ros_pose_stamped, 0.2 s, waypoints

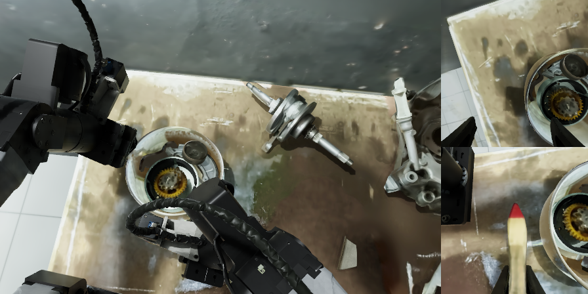R 137 66 104, 0 57 -82, 100 -2 -1, 20. L 278 228 153, 37 -5 -93, -18 -98 -1, 79. Camera 93 -5 700, 35 8 -93, 22 -97 0
right_pose: {position: {x: 0.1370, y: 0.0658, z: 0.1042}, orientation: {x: -0.684, y: -0.666, z: -0.208, w: 0.213}}
right_gripper: {position: 0.0195}
left_pose: {position: {x: 0.2781, y: 0.2280, z: 0.1535}, orientation: {x: 0.978, y: -0.088, z: 0.188, w: 0.011}}
left_gripper: {position: 0.0793}

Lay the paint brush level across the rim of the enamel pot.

right_pose: {position: {x: 0.1526, y: 0.0772, z: 0.1536}, orientation: {x: -0.675, y: -0.666, z: -0.225, w: 0.226}}
right_gripper: {position: 0.0000}
left_pose: {position: {x: 0.2667, y: 0.2636, z: 0.1718}, orientation: {x: 0.981, y: -0.076, z: 0.178, w: 0.017}}
left_gripper: {position: 0.0799}
